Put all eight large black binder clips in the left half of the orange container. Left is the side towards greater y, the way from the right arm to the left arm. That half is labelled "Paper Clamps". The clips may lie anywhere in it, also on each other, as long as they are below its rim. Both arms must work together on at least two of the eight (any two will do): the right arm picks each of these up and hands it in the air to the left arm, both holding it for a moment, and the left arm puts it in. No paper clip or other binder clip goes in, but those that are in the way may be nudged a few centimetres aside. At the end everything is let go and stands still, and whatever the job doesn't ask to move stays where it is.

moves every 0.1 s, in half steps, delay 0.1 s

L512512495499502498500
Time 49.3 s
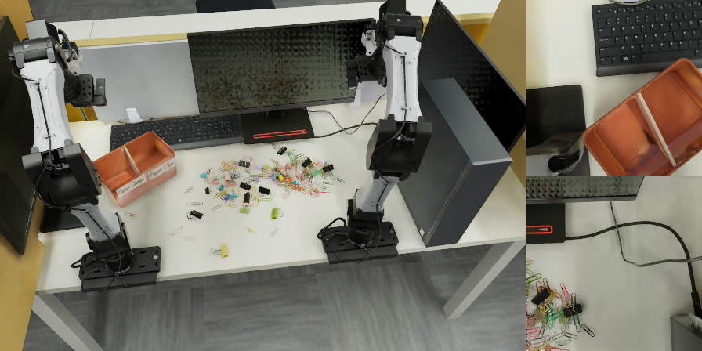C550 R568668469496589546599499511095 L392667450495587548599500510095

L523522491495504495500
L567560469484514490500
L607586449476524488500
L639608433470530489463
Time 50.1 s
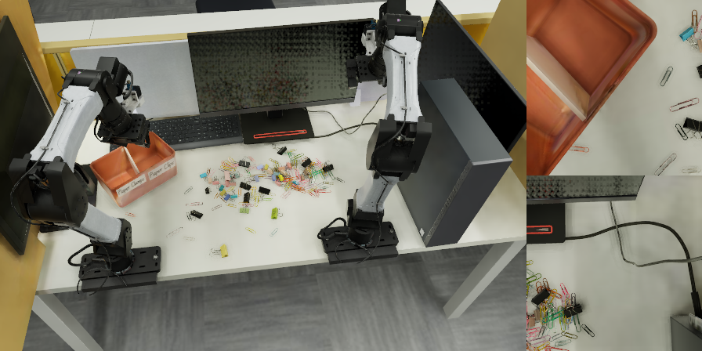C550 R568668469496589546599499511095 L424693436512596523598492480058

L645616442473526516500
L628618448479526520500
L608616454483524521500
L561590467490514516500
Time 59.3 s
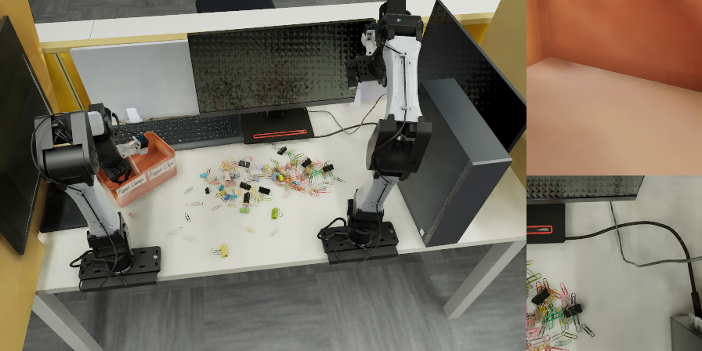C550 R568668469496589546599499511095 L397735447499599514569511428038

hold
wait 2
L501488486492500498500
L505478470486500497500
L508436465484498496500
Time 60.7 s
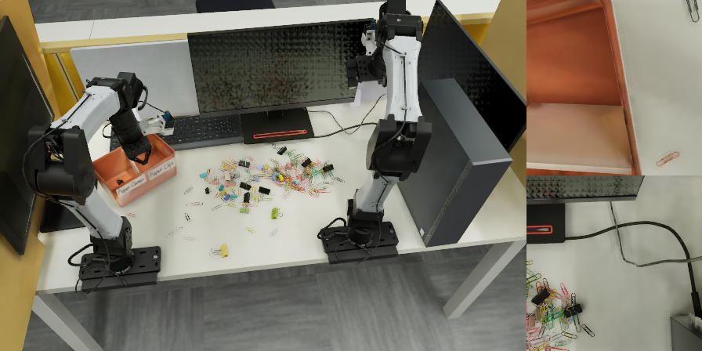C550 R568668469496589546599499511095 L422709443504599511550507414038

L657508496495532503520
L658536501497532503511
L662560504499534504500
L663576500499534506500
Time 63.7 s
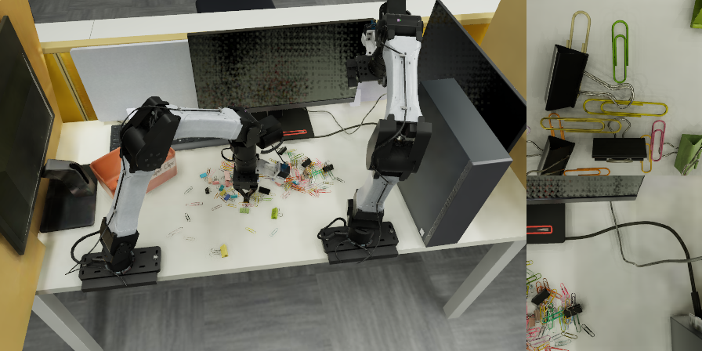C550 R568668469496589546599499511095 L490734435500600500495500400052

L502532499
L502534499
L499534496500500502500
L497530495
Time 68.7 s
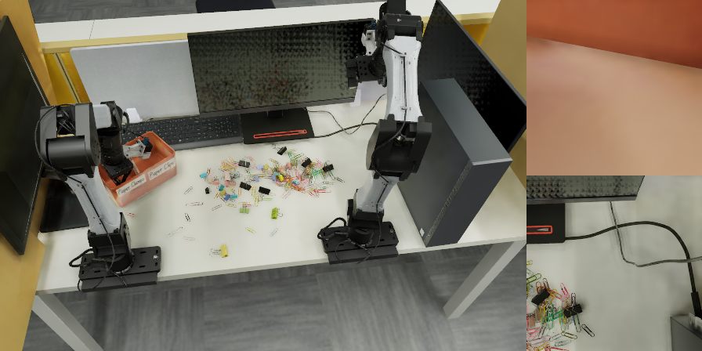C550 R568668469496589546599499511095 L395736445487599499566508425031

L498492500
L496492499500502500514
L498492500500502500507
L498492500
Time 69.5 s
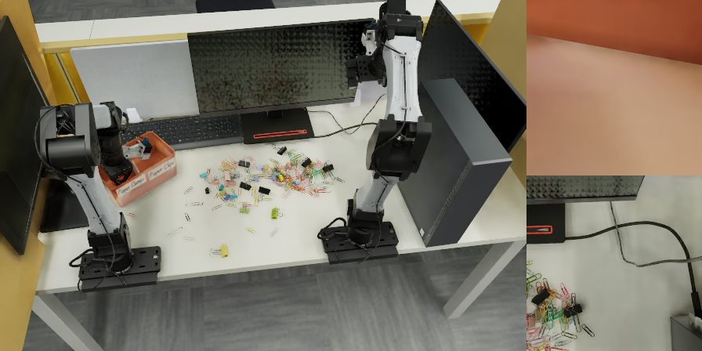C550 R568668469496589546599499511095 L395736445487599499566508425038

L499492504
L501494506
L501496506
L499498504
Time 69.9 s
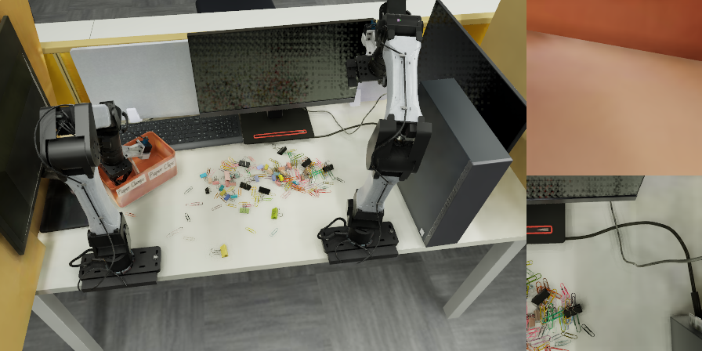C550 R568668469496589546599499511095 L395736445487599499565508425038

hold
hold
L503486488496498499500
L506474475490498498500
L511434470488494497500
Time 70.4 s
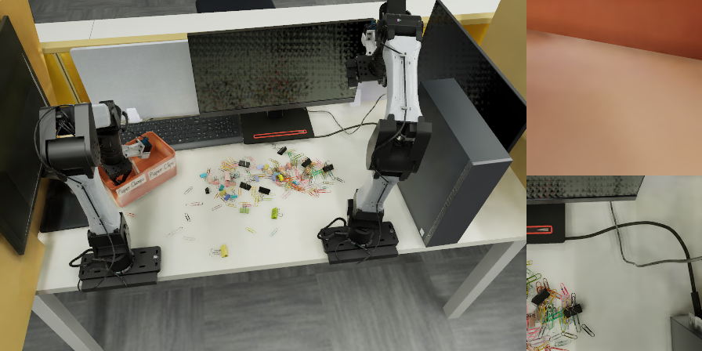C550 R568668469496589546599499511095 L395734445487599499565507425038

L516402467488488497500
L552388480495478497500
L586390486501470496500
L632428488502466492500
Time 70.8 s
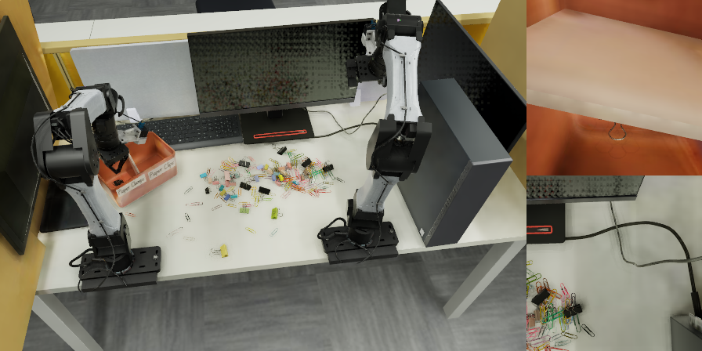C550 R568668469496589546599499511095 L398718445487599501569509428038

L657462490502460490500
L668492493501458488520
L671504500503458488520
L671522508501458486511
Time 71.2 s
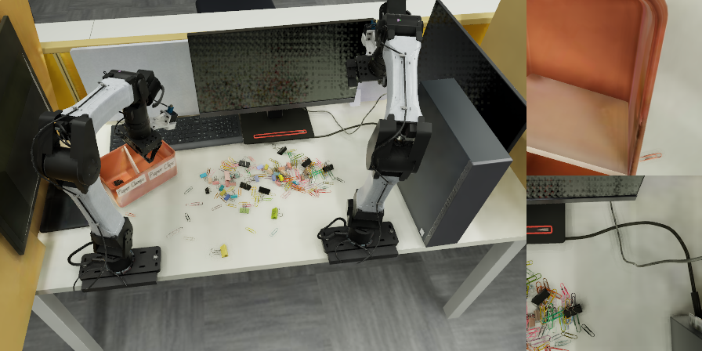C550 R568668469496589546599499511095 L420710445491599505574510433046

L674538513501458486500
L674564513499458487500
L676584513499460487500
L671586508496462491500
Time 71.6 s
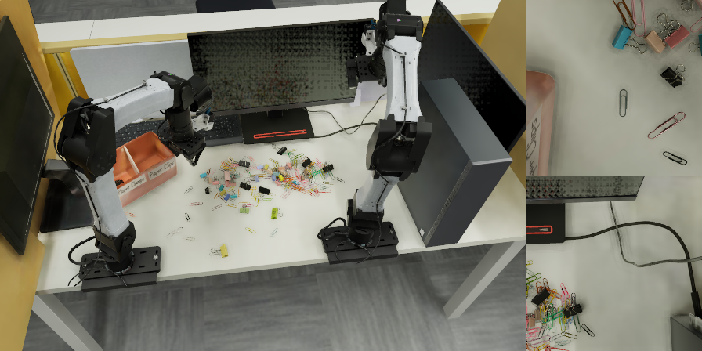C550 R568668469496589546599499511095 L451714445496600504582505444057

L666580503493464494500
L653552506495468495500
L637534504497474497500
L594520504499482498500
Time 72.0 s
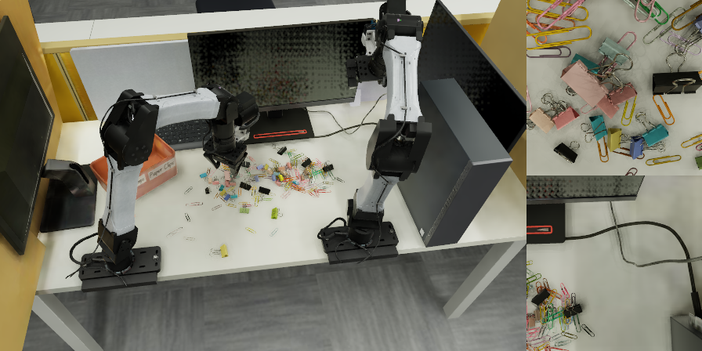C550 R568668469496589546599499511095 L478724446499600500588501453057

L557518503498490501500
L517522496495494505500
L501524496494494507500
L496526493494496507500
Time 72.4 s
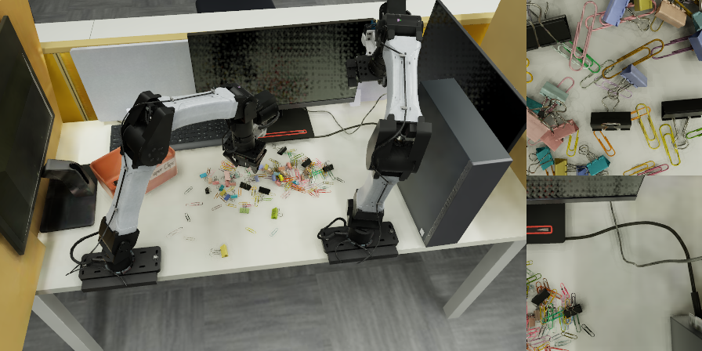C550 R568668469496589546599499511095 L489724447503600502590498456057

L496526493494496507500
L498526493494498507500
L498526493494498507500
L497522495495498505500
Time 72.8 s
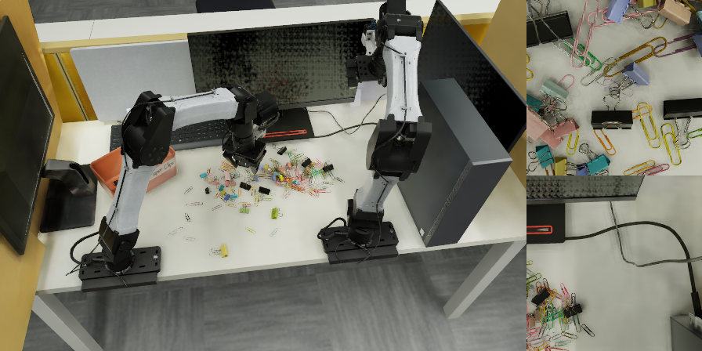C550 R568668469496589546599499511095 L488725446502600501590499457057

L499514498
L500504498
hold
hold
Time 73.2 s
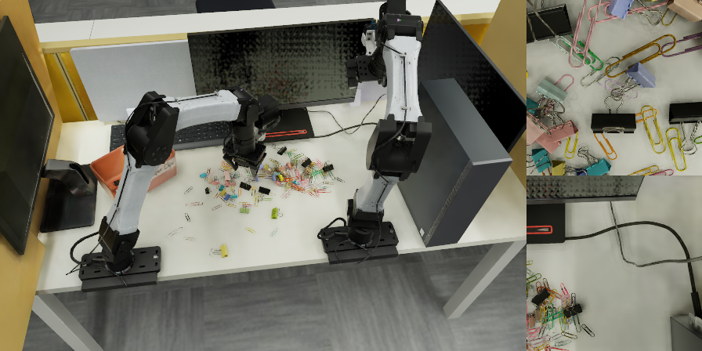C550 R568668469496589546599499511095 L488727446500600500591500458057

L504516507502502499495
L511530513505504497495
L509548513503504497500
L504562507
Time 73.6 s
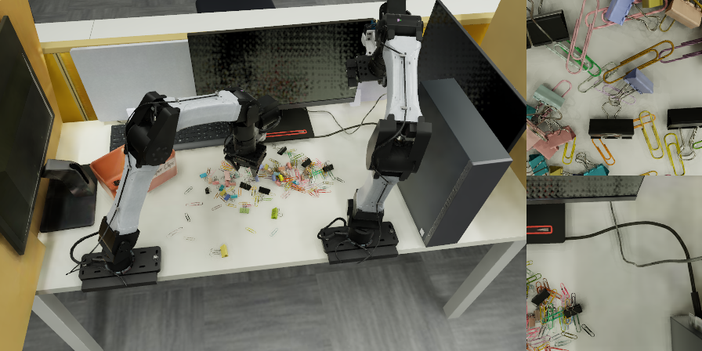C550 R568668469496589546599499511095 L489728447501600500591499458053

L499556504
L501544502502502499500
L505532505
L505528505
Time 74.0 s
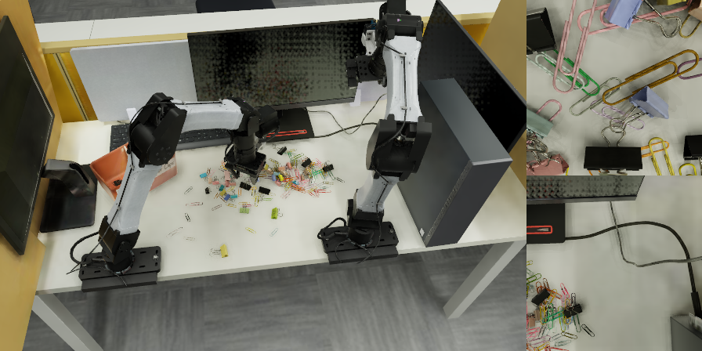C550 R568668469496589546599499511095 L488736446500600499591500458053

L501530502
L500532502
L500526502500502500500
L500522502
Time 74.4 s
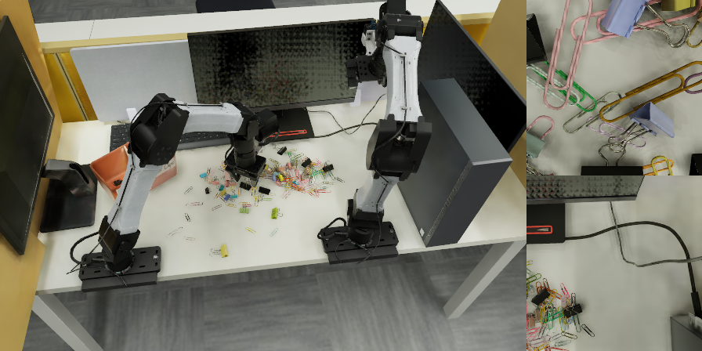C550 R568668469496589546599499511095 L489739446500600500591500458053

L500514500
L498510500
L498508500
L498508500
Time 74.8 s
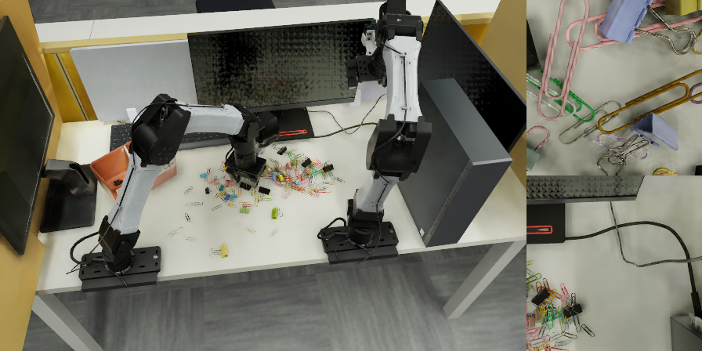C550 R568668469496589546599499511095 L489741446500600500591500458053

L498508500
L498506500
L498506500500502502468
L500502502500502500468
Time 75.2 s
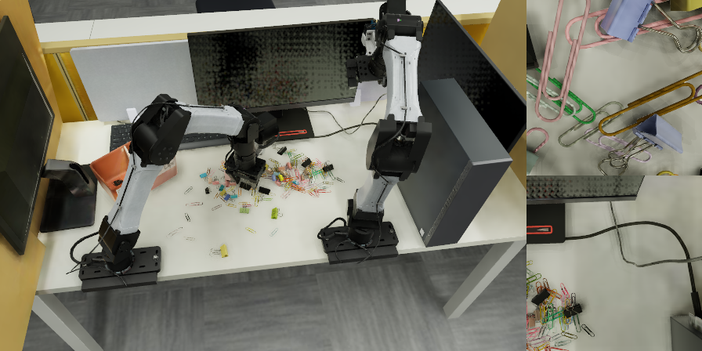C550 R568668469496589546599499511095 L488741446500600500591500458046

L500500502500502500482
L501500502500502500490
L500500502500502500490
L500500502500500500490
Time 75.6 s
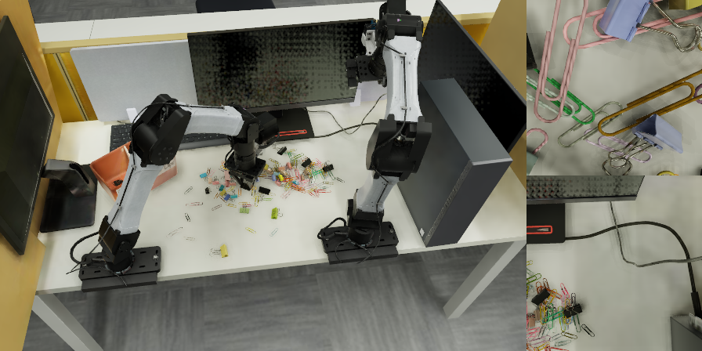C550 R568668469496589546599499511095 L488741446500600500590500457031

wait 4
L493488494497500503490
L486476489494500507490
L479438485492504508490
L475404484492508506490
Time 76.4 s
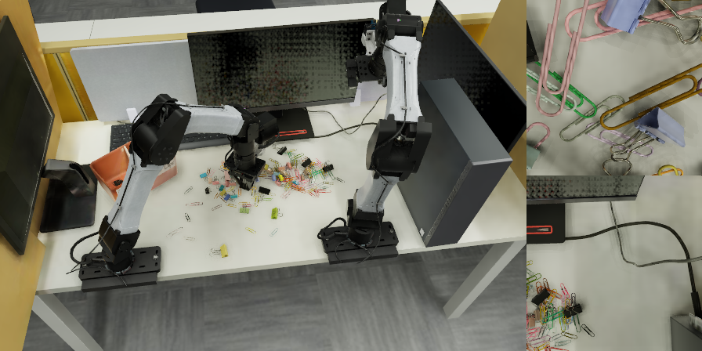C550 R568668469496589546599499511095 L488740446499600498590500457031

L438374483490518500490
L400354480489524495490
L359344481490530489490
L338350480491532487490
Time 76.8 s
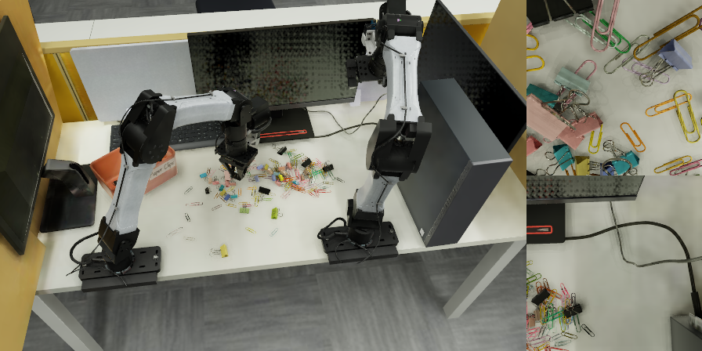C550 R568668469496589546599499511095 L480726446499600495587498451031

L329394474491536486490
L334432473491540486490
L335466467494542484490
L341480468496544481490
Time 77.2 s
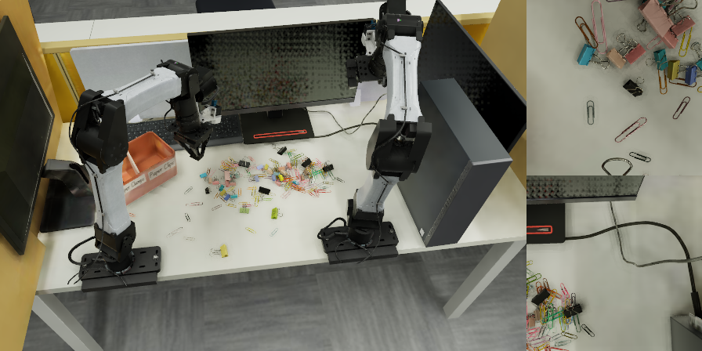C550 R568668469496589546599499511095 L451710447505600493582491443031

L343484471501544478490
L346484473506544477490
L350494483513540479490
L354502490519536480490
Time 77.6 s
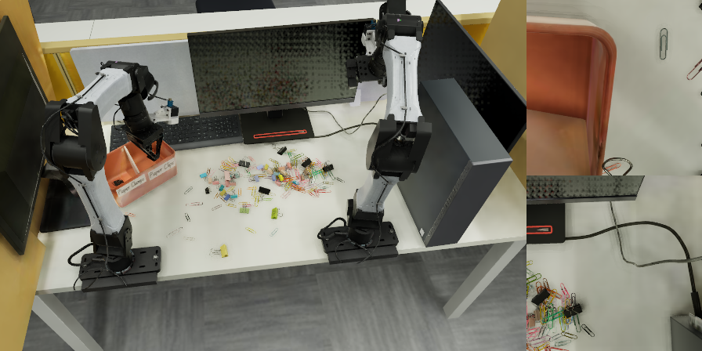C550 R568668469496589546599499511095 L422709446513599491574485435031

L384536497522528485490
L412566508523520489490
L463590508518514492490
L497598514516508494490
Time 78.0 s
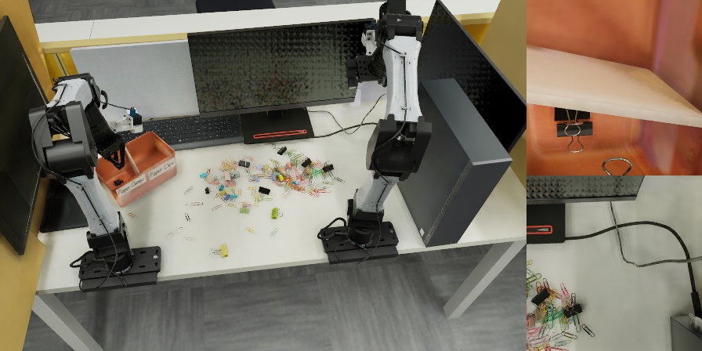C550 R568668469496589546599499511095 L401717444518598495570483431031

L516594512512504495490
L520584509509502496490
L521560507507502496490
L519540505505502495490
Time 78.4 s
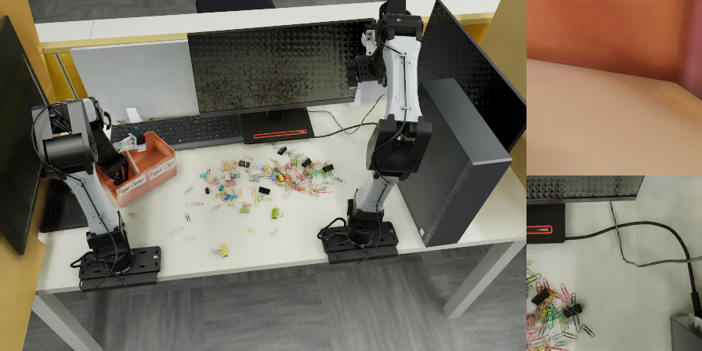C550 R568668469496589546599499511095 L401733442520598494568482429031

L516520504503500495490
L515508499
L514506493
L514500493
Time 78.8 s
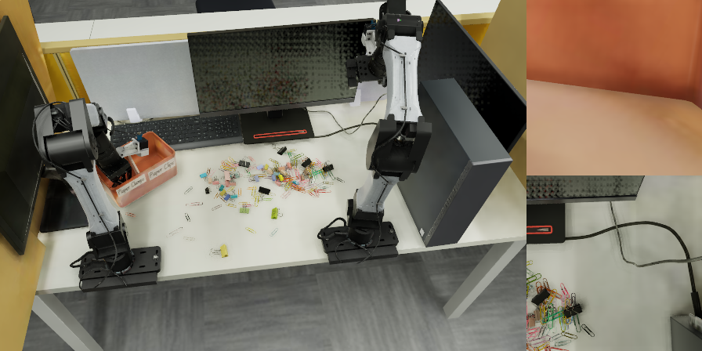C550 R568668469496589546599499511095 L401737443520598496568483428031

L514500493
L514500493
L514500493499500496514
L514500493499500496507
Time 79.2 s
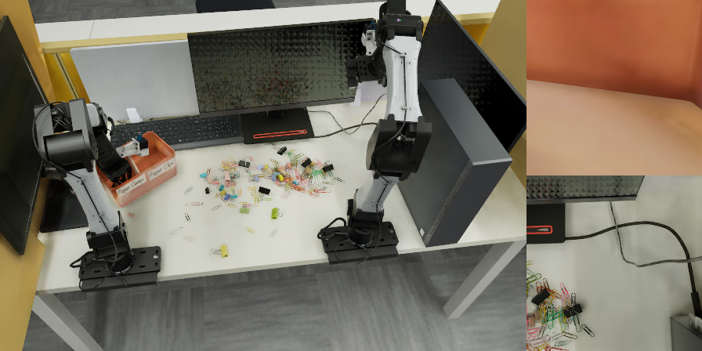C550 R568668469496589546599499511095 L402737442520598496567483428032

L514500493
L509496498
L504494501
L501494502
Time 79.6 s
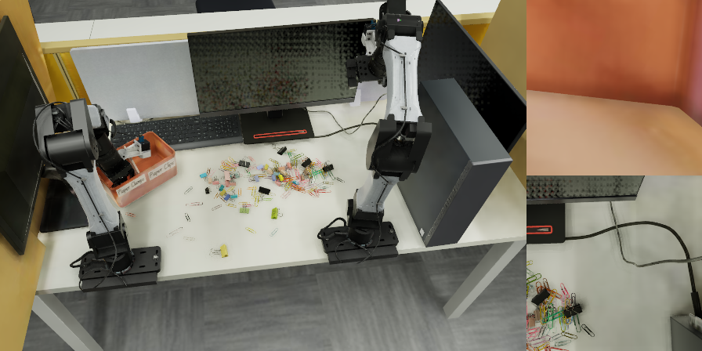C550 R568668469496589546599499511095 L403738441522597495567481428038

L500494502
L500496502
L500496502
L500496502
hold
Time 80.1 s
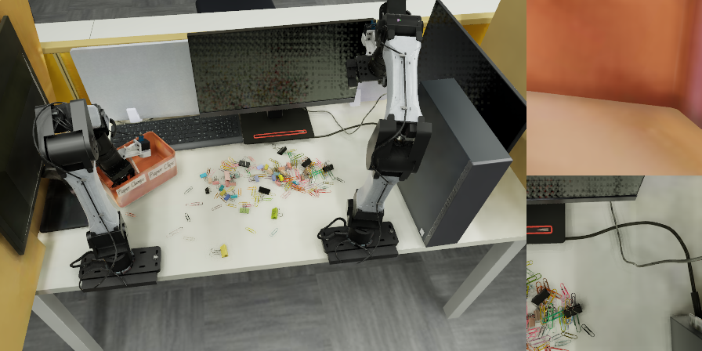C550 R568668469496589546599499511095 L403737442522597495567481428038

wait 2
L501484488494500499500
L504470476488502497500
L502428474486498497500
L497392479486496499500
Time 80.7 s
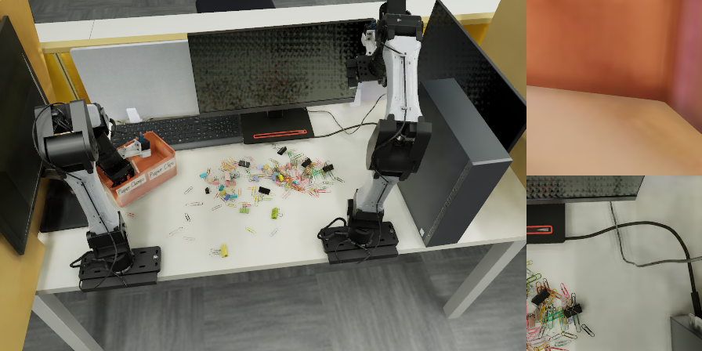C550 R568668469496589546599499511095 L404736440523597493567479429038

L505372495490486506500
L518370502491478510500
L562400517493466519500
L599428532496456526500
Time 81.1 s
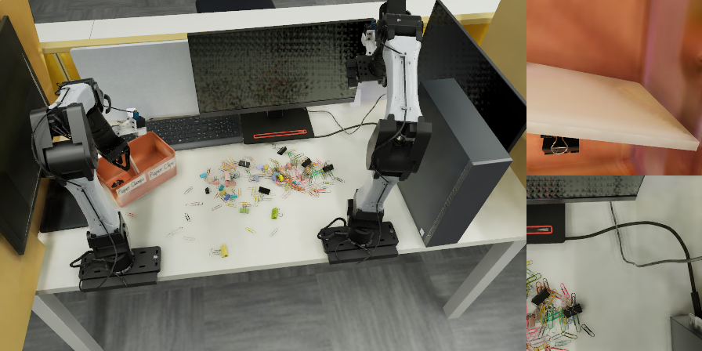C550 R568668469496589546599499511095 L406715444521598497571483432038

L632464540500452525500
L638484549509448525500
L640504560516446520519
L644516576523446518519
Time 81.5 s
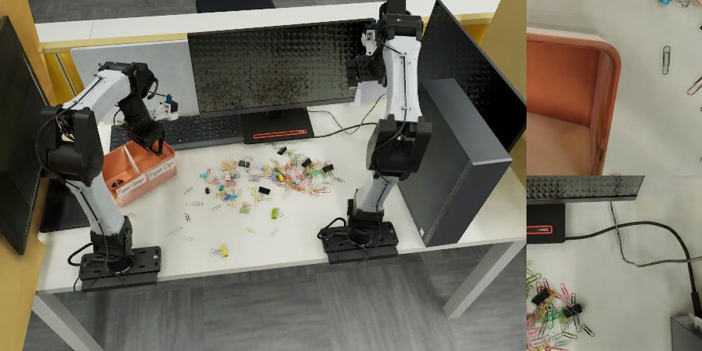C550 R568668469496589546599499511095 L430707448512599500580491440042

L650542585528446511511
L656562589532446504500
L657580585533448498500
L658586581532450493500
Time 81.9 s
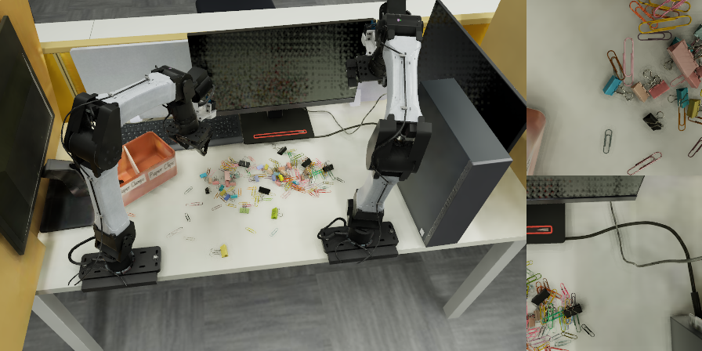C550 R568668469496589546599499511095 L457714454506599509589498454056

L646570576531456491500
L636554569529462490500
L593528557524474493500
L559514547517484496500
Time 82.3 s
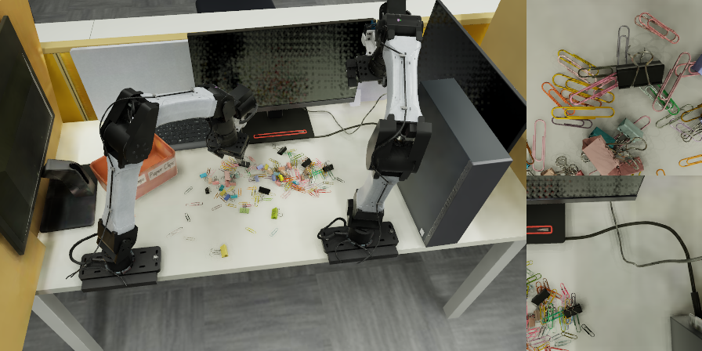C550 R568668469496589546599499511095 L478725458506599516594499466056

L522506536515490499500
L504506534512492503500
L498512526509494506500
L498512526509494506500
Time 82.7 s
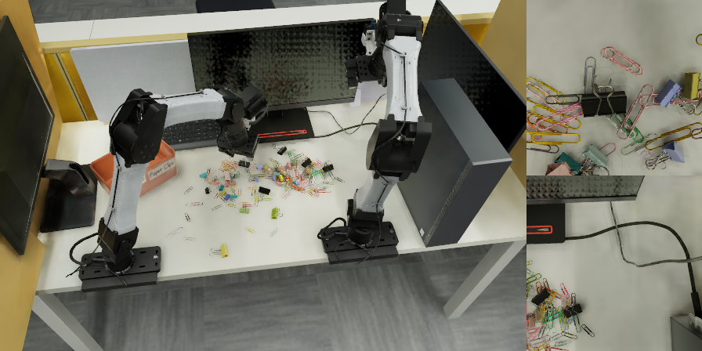C550 R568668469496589546599499511095 L486726460509598520596497471056

L498512526509496504500
L498512526507496504500
L499510520507498504500
L500506516505498503500
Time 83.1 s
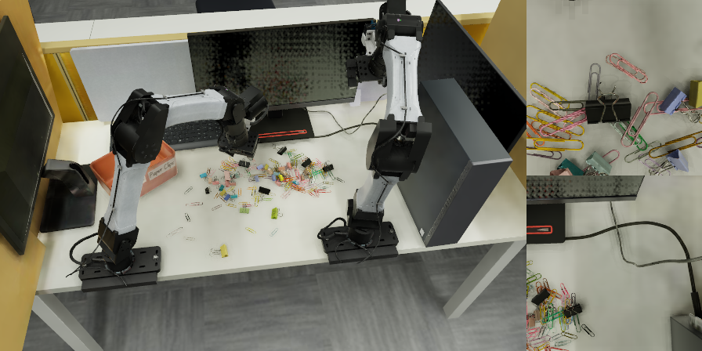C550 R568668469496589546599499511095 L485727461508597522596499472056

L499500512
L500498508
hold
hold
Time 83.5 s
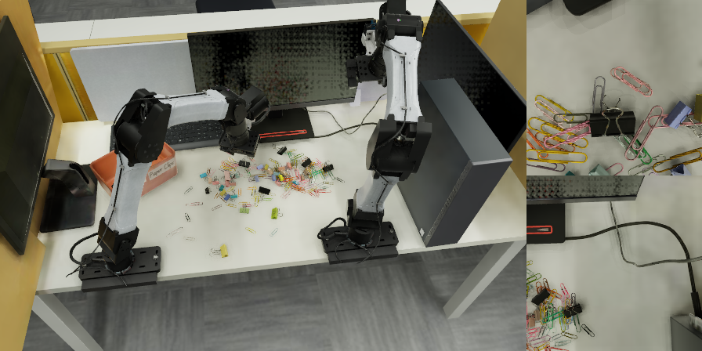C550 R568668469496589546599499511095 L486727463506597524596501472056

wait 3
L504512507500496498500
L508524518501490496500
L507540520501492496500
L507550520
L505544514
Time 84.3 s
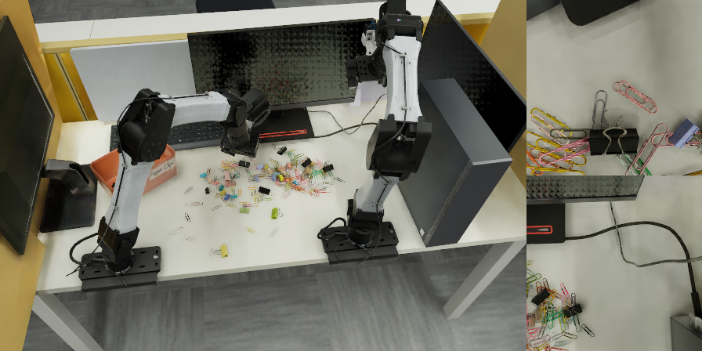C550 R568668469496589546599499511095 L486731466506597525597500476056

L501538504500500500500
L499536498
L497534497
L497534497
